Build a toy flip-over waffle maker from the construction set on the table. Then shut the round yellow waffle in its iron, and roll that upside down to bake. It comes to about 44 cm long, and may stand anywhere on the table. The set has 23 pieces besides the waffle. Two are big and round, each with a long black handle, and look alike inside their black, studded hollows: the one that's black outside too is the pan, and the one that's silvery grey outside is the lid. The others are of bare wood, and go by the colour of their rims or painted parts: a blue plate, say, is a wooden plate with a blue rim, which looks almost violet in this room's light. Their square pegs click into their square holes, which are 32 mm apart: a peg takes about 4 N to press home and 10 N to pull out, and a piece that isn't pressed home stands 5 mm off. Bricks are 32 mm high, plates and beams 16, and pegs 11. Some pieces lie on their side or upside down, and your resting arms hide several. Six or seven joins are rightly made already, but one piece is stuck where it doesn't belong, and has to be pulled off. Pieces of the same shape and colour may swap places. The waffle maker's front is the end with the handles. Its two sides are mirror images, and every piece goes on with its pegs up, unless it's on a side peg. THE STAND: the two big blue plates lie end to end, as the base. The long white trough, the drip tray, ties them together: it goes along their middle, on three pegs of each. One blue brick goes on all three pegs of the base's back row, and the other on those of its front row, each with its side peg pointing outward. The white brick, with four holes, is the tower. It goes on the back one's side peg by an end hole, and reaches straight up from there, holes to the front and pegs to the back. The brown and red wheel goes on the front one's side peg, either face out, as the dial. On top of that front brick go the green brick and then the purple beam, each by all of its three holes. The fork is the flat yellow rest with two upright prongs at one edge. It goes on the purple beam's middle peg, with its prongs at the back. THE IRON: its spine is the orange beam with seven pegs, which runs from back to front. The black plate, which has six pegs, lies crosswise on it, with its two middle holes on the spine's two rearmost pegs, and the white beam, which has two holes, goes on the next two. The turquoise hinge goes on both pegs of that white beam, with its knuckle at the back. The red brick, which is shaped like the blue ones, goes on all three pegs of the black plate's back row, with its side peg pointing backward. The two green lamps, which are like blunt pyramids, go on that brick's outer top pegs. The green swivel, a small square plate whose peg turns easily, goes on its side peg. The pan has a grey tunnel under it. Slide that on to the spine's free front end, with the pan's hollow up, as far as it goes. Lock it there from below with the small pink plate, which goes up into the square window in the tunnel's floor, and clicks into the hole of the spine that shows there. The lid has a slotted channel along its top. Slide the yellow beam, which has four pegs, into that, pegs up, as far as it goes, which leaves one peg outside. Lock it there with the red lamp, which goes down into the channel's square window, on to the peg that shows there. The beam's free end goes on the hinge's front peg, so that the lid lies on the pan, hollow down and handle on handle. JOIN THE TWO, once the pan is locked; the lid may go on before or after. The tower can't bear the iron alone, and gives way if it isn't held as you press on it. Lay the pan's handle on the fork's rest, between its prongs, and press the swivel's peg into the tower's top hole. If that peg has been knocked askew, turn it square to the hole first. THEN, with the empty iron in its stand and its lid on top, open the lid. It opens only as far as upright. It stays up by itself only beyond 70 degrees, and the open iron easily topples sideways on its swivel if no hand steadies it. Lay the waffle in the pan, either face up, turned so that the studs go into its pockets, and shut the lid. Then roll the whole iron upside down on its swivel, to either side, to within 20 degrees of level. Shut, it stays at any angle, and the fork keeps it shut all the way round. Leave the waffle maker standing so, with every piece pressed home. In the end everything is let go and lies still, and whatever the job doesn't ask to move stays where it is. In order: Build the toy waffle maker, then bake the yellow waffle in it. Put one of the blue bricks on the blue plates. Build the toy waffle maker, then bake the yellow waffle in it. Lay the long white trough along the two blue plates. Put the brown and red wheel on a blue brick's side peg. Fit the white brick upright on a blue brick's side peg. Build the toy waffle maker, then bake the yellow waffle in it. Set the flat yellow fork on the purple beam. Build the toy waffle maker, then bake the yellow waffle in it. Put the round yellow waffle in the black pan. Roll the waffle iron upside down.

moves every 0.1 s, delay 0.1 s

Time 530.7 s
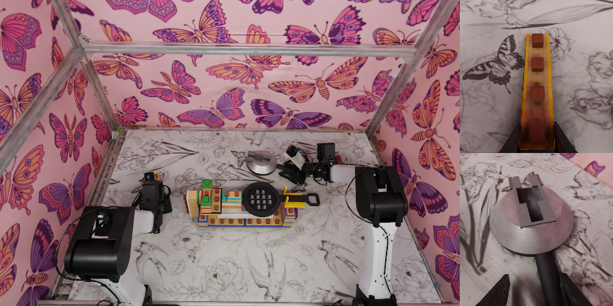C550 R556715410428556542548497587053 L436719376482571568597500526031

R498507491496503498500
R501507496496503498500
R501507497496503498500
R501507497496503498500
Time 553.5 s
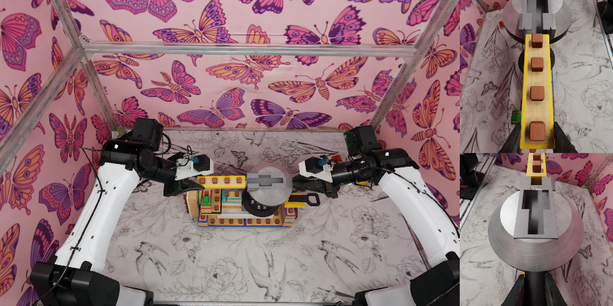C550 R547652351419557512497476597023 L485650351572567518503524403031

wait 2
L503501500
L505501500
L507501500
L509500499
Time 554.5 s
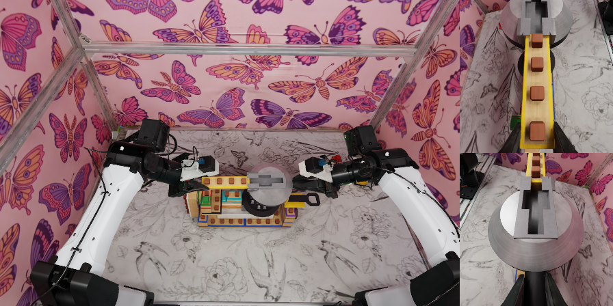C550 R548652352419557512497476597023 L488651351572567519503524403031

L511500500
R498499499 L508500500
R498499499 L504500499
L503500499
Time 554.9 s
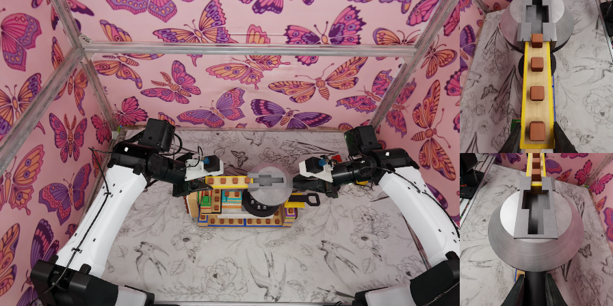C550 R548652352419557512498476597023 L490651351571567519503525403031

L503500499
R499499499 L503500499
L503500499
L503500499
L503500499
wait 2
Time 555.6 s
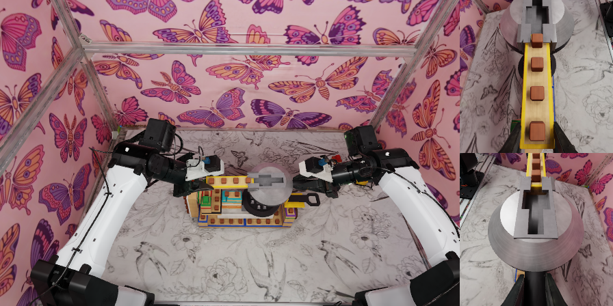C550 R548652352419557512498476597023 L491651351572567519503524403031

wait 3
R498500499 L503497500501501498490
R497500498 L506494500502502496490
R495499497500498501490 L508492499502503495490
R494498496500497502490 L511491498502504494490
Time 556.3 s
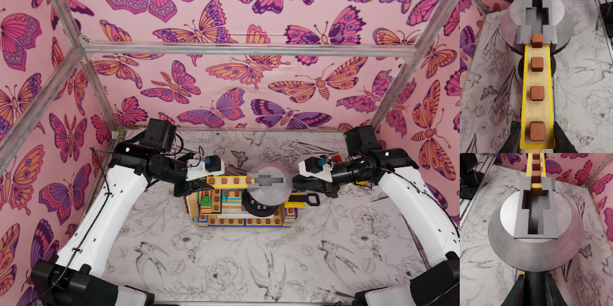C550 R547652352419557512498476597023 L491651351572567519503524403031

R493498495500497502490 L512491498502504494490
R493498497 L511491499502503495490
R492498497 L512491499502503495490
R491498497 L512491499503503495490
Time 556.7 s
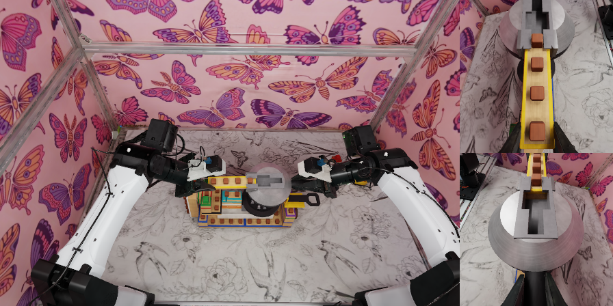C550 R546652351418557511497476597023 L492651350573566518503524403031

R491499497 L513491500503503495490
R490499497 L514491500504504495490
R490499497 L514491500504504496490
R490499497 L513491501504503496490
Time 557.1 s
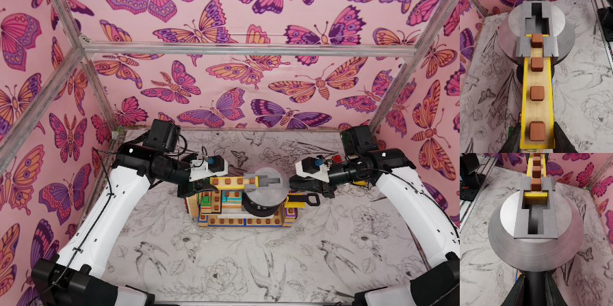C550 R545652351418557511496476597023 L494651350573566518503523403031

R491499497 L513491501504503496490
R493499497 L511491501503503496490
R496499498 L509491501503503496490
R496499498 L509491501504504496490
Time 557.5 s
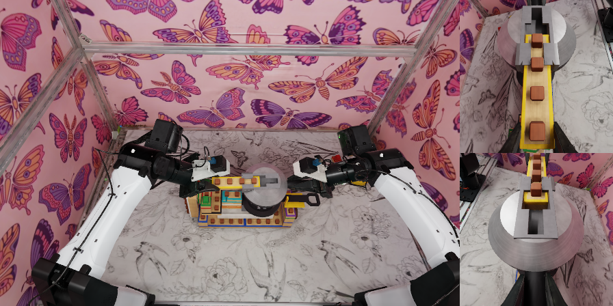C550 R544652351418557511496476597023 L495651350573566518503523403031

R496499497 L508491501504504496490
R496499497 L508491501504504496490
R496499498 L508491501504504496490
R496499497 L508491501503503496490
R496499497 L508491501503503496490
R496499497 L508491501503503496490
R496499497 L508491501504504496490
R496499497 L508492501503504496490
R496499497 L508492501503503496490
R497499497 L508491501503503496490
R497498497 L508491501503503496490
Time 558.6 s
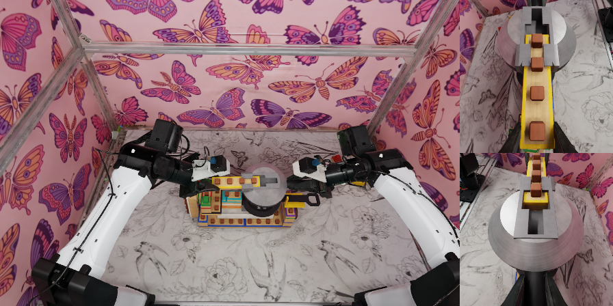C550 R543652351418556511496476597023 L495651350573566518503523403031

R498498497 L508491500503504496490
R498498497 L508491500503504496490
R498497497501499501490 L506494501502502497490
R498496498 L504498501501501498490
R497496498 L506497501
R495496498 L507497501
R494496498 L509497501
R492496498 L510497501
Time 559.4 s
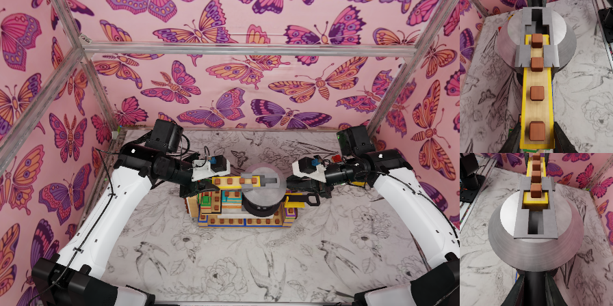C550 R543652351418556511497476597023 L495651350573566518503523403031

R493497498502499501490 L510497502
R493497499 L510497502
R494497499 L510497503
R494496499 L510497503
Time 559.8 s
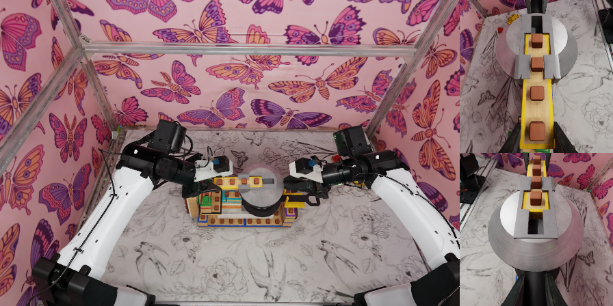C550 R541652351418556511496476597023 L496651350572566518503523403031

R495495499 L509496503502502498490
R496495499 L509496503502502497490
R497495499503499501490 L509496503502502497490
R499495500 L507496503502502497490
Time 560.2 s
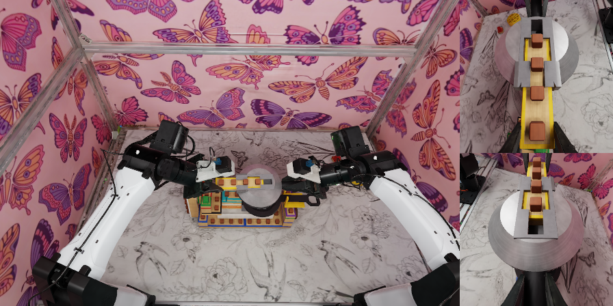C550 R540652351418557510496476597023 L497651350572567518503523403031

R499495500 L507496503502502497490
R499495500 L507496503502502497490
R499495500 L507496503502502497490
R499495499 L507496503502502497490
R499495499 L506496503502502497490
R499496499 L506496503501502497490
R498497499 L505497503501502498490
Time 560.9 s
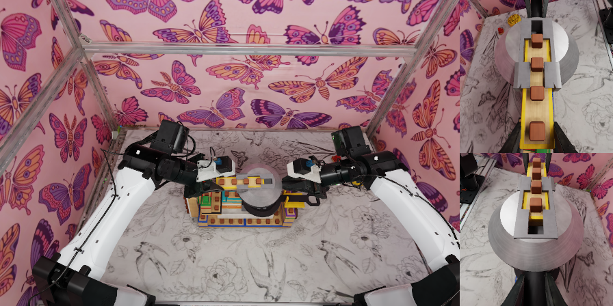C550 R540652351418557511496475597023 L498651350572566519503524403031

R498497499 L505497502
R498497499 L505497502
R498496499 L504496502
R498496499 L503496502
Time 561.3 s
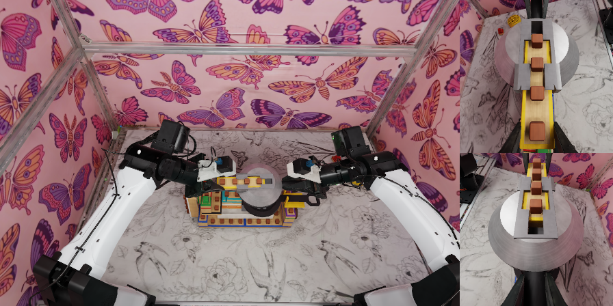C550 R540652351419557512496475597023 L498651350572566519503524403031

R501500501501500499490 L501497502500500499490
R504503503500502497490 L500499502
R502503502 L501499502
R501503502 L503498502
R499503502 L504498502
R499503503 L505498502
R499503503 L504498502
R499503503 L504498502
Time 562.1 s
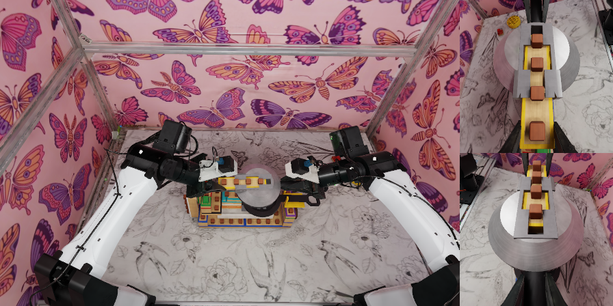C550 R539652351419557511496476597023 L499651350573566518503523403031

R499503504 L505498502
R498503504 L505498503
R500503504 L504498503
R501503504 L502498503
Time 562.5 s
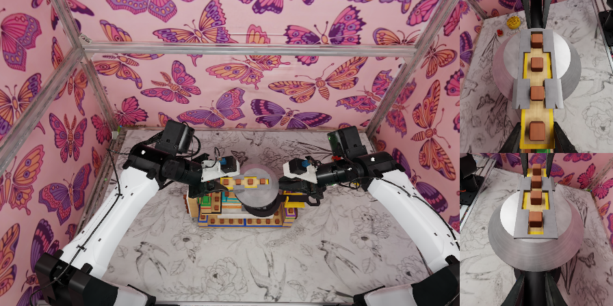C550 R538652351419557511497476597023 L500651350573566518503523403031

R501503504 L501498503
R501503504 L501498503
R502503504 L501498503
R501503504 L501498503
R501503504 L501498503
R501503504 L501498503
R501503504 L501498502
R501503503 L501497502
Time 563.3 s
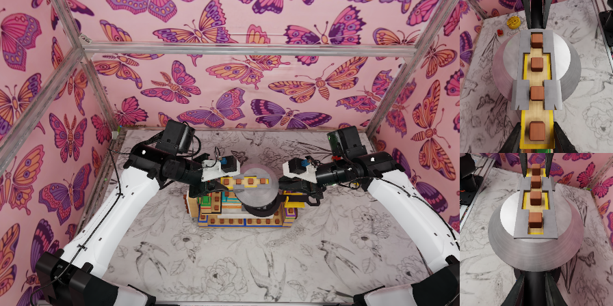C550 R538652351419558512497476597023 L501651350573566518503523403031

R501503503 L501497501
R500502501501500499490 L501499501
R500500500500500500490 L500500500
R500500500500500500518
R500501500500500500519
R500501500500500499514
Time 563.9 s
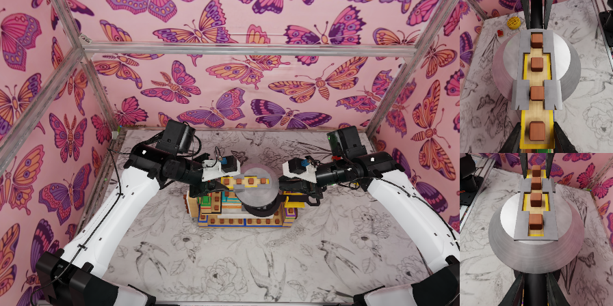C550 R537651351418557511497476597033 L501651350573566518503524403031

R504504501
R505506501499502497500 L498500500
R505506501499502497500
R513502501498502497500 L498500500
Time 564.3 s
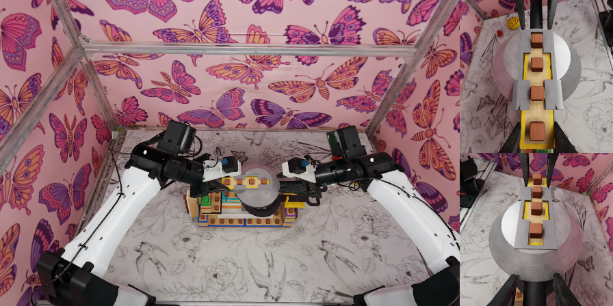C550 R536651351418555511496475597040 L501651350573566518502524403031

R520497500498502497500 L498500500
R527493499498502496500 L498500500
R531490499499503496500 L497500499
R525496498498502495500 L501508493497498502490
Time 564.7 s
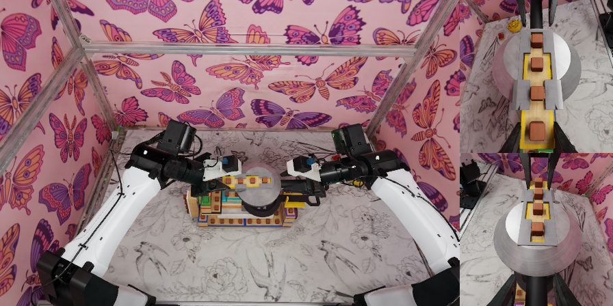C550 R539648350417554511496474597040 L502650351574564518502525403031

R517503497497502495500 L506515488495497504490
R520506503496504494500 L514528477492494505490
R525505510495507494500 L517534472492491506490
R534515533492515491517 L517540467492487506490
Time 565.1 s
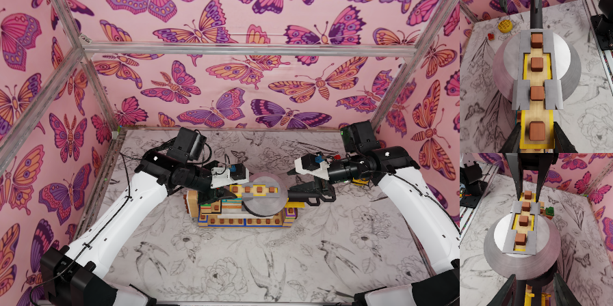C550 R543645350417555511497475597040 L508657345574566512499519402031

R538529552488522489517 L517541469493483505490
R543543564485527487509 L515543470494481504490
R547549568484531486500 L514543473495479502490
R553547569486533486500 L510542475497477500490
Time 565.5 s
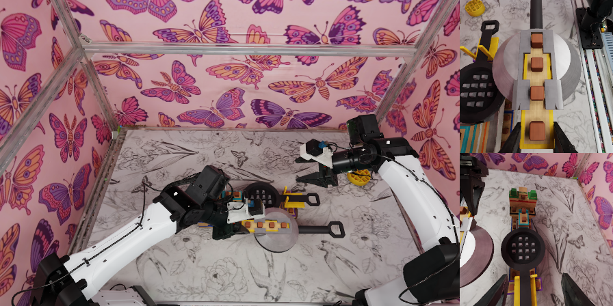C550 R551651363422559519512484598057 L516673326569572505501506400031

R556544568488534486500 L508541477498476498490
R561544567489535486500 L505541482499477496490
R564546564488535487500 L504541487500477494490
R568547561489536488500 L502541502502479494490
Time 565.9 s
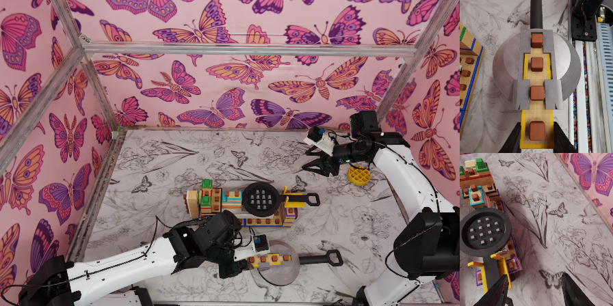C550 R563663381434568531538495592057 L518692310567574505511497401031

R571548558489537488500 L501540512504482494490
R574548554489537489500 L503530522506485493490
R577548551490537489500 L505525524508488494490
R580548547491538490500 L506514523508490494490
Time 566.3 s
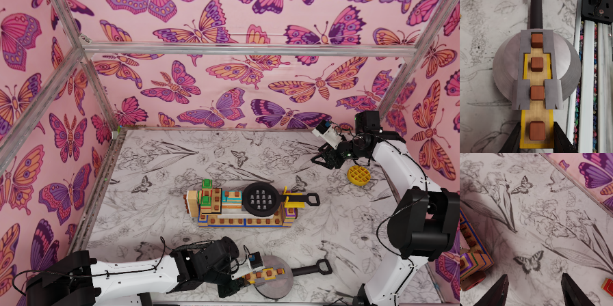C550 R579676397449575542565502576057 L516709305566575508519493402031

R583550543491538490500 L506507522508491495490
R585550539492538491500 L502502521508491497490
R587550536493539491500 L499501519507492499490
R580546528494535492500 L498501518506492499490
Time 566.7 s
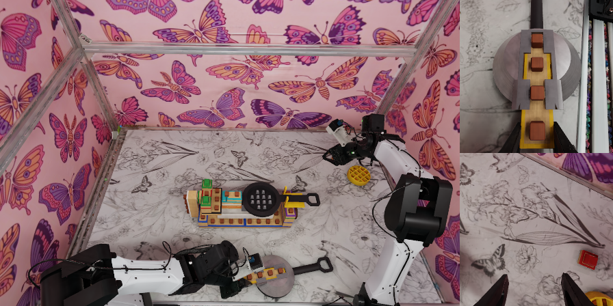C550 R598690409466580549585505552057 L518713306569571510520494402031

R573542523495532492500 L497503517506492500490
R554534519496523492500 L495506516505492501490
R539529517497516492500 L495506516505492502490
R529520511498511492500 L495506517505492502490
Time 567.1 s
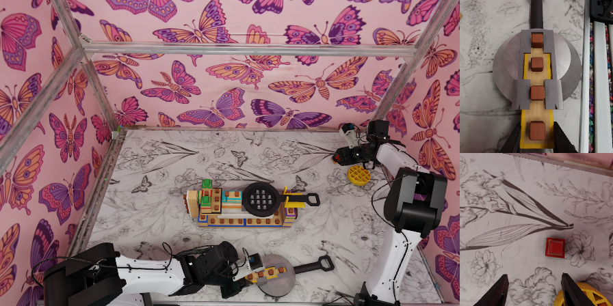C550 R612701416479583552595506529057 L519714307571570511521495402031

R525515505498508493500 L495506516505493502490
R523511501497507493500 L494506516505492502490
R522511500497506493500 L493505515505493502490
R521512499496506493500 L493505514505493503490
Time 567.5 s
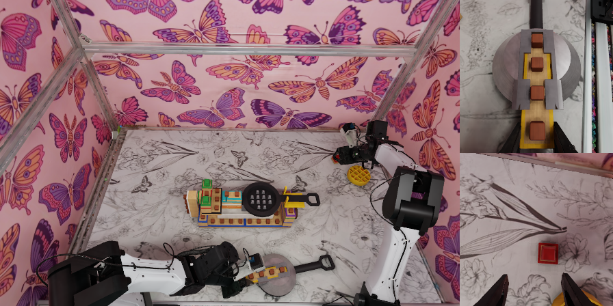C550 R613703418481582554596505526057 L520714307571569511521495402031

R521512499496505493500 L493505514504493503490
R521512498496505493500 L493505514504493503490
R521512498496505493500 L492504514504492503490
R521513498496505493500 L492504513504493504490
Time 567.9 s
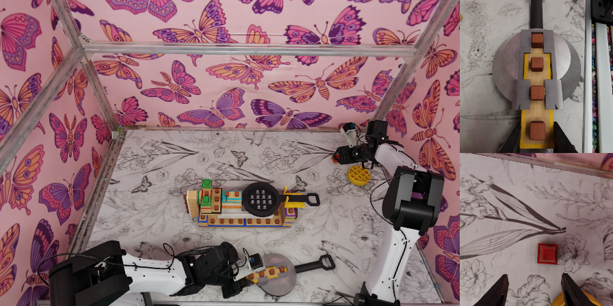C550 R613703418481582554597505526057 L520714307572569512521495402031

R521513498496505493500 L492504514504493504490
R521513498496505493500 L491505514504492504490
R521512498496505493500 L492504514504493504490
R521513498496505493500 L492504514504493504490
R519512498496505494500 L492504515504492504490
R518510498497504495500 L492504514504493504490
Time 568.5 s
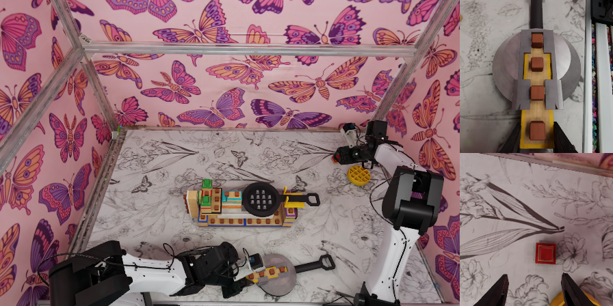C550 R614703418483582554597504525057 L520714307572569512521495402031

R518509498497504495500 L492504514504493504490
R517509498497504495500 L492504514504492504490
R517509498497504495500 L492504514504493504490
R517509498497504495500 L492504514504493504490
R517509497497504495500 L491504515504492504490
R517509498497504495500 L492504514504493504490
R515508498497503496500 L492504514504493504490
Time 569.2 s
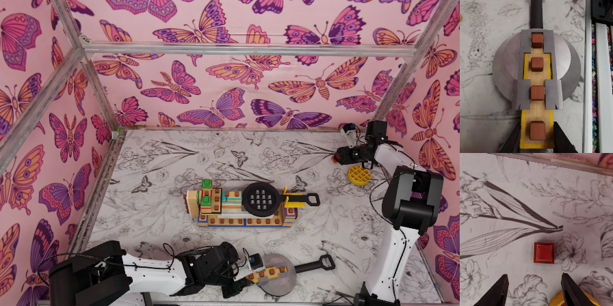C550 R615704418484583554597503524057 L520714307572569512521495402031

R513507498497503496500 L492504514504493504490
R513506497497503496500 L492504514504493504490
R512506497497503496500 L492504514504493504490
R512507496497503497500 L492504513504493503490
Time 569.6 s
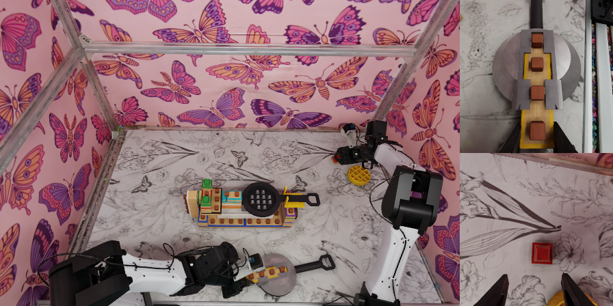C550 R615704419485583554597502524057 L520715307572569512521495402031

R512506496497502497500 L493504511503494503490
R512506496497502497500 L494504508502495503490
R511506496497502497500 L497502502500498501519
R511507496497502497500 L500501498499501500519
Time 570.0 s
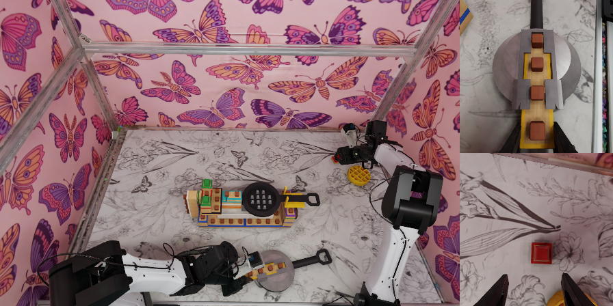C550 R615704419485583554597502524057 L519715310570569516524498403033

R511507496497502497500 L496496496499501500515
R511507496497502497500 L490492495
R511507496497502497500 L483487494
R511507496497502497500 L476487493499500503500
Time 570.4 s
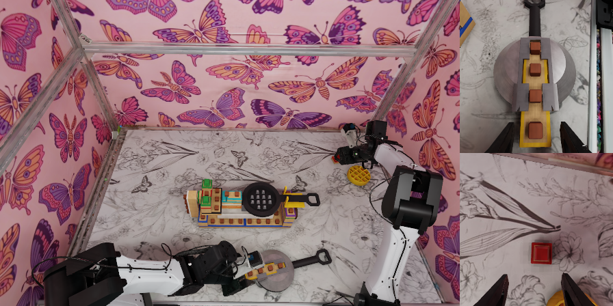C550 R615704419485583554597502524057 L520711309573567516524498403049

R510506497497502497500 L472493491498500505500
R508504497498502498500 L470498489497500508500
R504502498 L473494494495499510500
R501501499 L476486500495497512500
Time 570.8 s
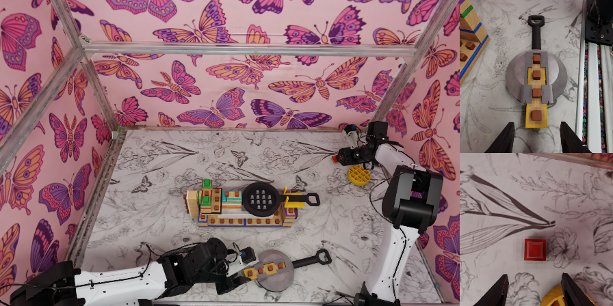C550 R618706418488584552598500522057 L516703309576563518524499403049

L479477515493491514500
L480471526492487516500
L473476533490482520500
L466483533487479523500
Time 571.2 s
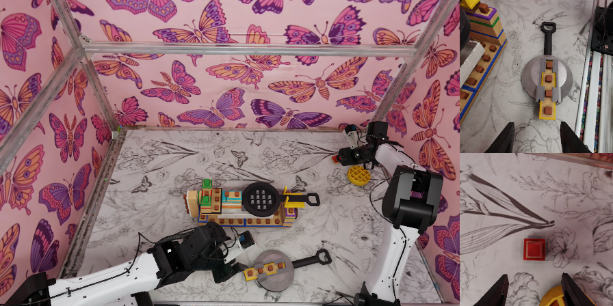C550 R618706418488584552598500522057 L513690316570568522533497406049

L458487530485477524500
L453486528484476524500
L448485525483476524500
L445484521483475523500
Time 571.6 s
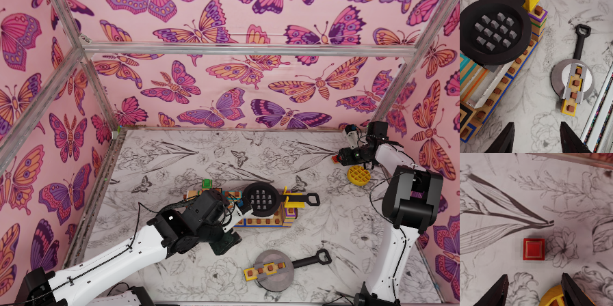C550 R618706418489585552598500522057 L505679330553580529554495416049

L439485514481475524500
L435485509480475524500
L435490502480476522500
L438495496481478521500
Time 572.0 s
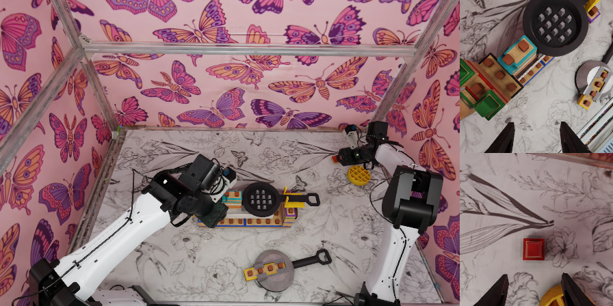C550 R618706418489585552598500522057 L492670341532590530575495434049

L449508488483484518500
L461515486485488515500
L474515485489493511500
L482511487492496508500
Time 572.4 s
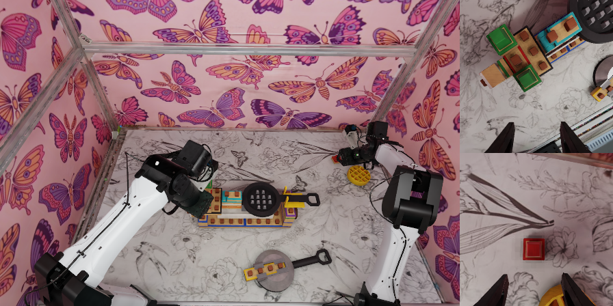C550 R618706418489585552598500522057 L480669342517596523585498447049

L486509489493497507500
L487509490494498507500
L487509490494498507500
L487508490494498506500
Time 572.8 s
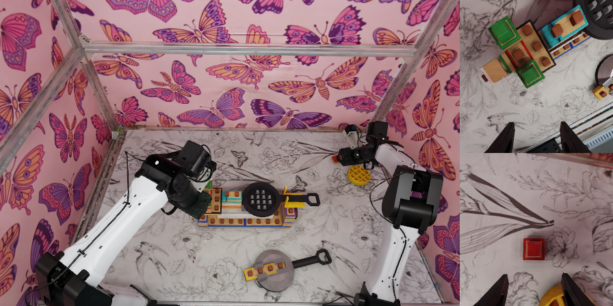C550 R618706418489585552598500522057 L479669341516596522585498448049

L488508490494498506500
L488508490494498506500
L488508490494498506500
L488508490494498506500
L488508490494498506500
L489508490494498506500
L489508490494498506500
L490508491495498506500
L491507493496499505500
L492507493496499505500
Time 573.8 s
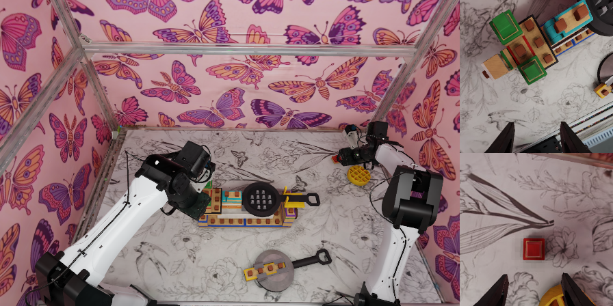C550 R618706418489585552598500522057 L478670341514597521586499449049

L492507493496499504500
L492507493496499504500
L492506493496499504500
L493506493496499504500
L493506493496499504500
L493506493496499504500
L492506493496499504500
L493506493496499504500
L493505494496499504500
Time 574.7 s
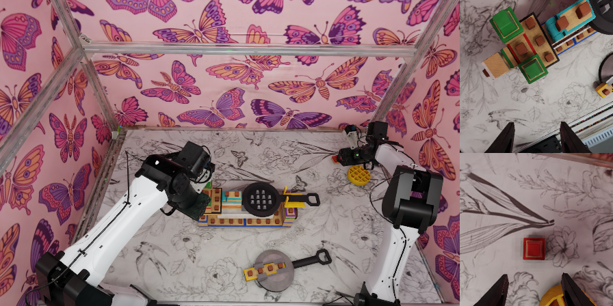C550 R618706418489585552598500522057 L478670340513597521586499449049

L494505495497499503500
L494505495497499503500
L495504496497499503500
R497508505500501500500 L495504496497499503500
R495517511500502500500 L495504496497499503500
R496523515 L495504496498499503500
